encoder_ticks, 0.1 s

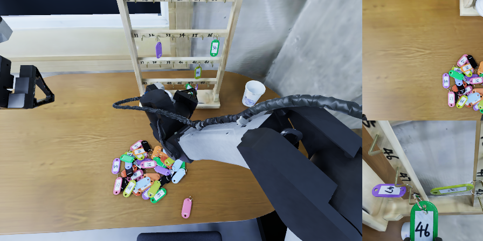R joints 42 113 60 25 63 -52, 435 -40 135, 89 -40 -21, 10 -29 95, 21. L joints 13 76 98 -85 6 12, 269 273 310, 46 0 -89, 0 -100 0, 93. Camera 55 3 548, 56 -2 -83, -2 -100 1
2522,3335,2726,2337,2767,1460,21,2197,2916,3164,1081,2121,2181,93

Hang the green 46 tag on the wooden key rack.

2510,3349,2737,2345,2752,1448,16,2197,2916,3164,1081,2121,2181,93
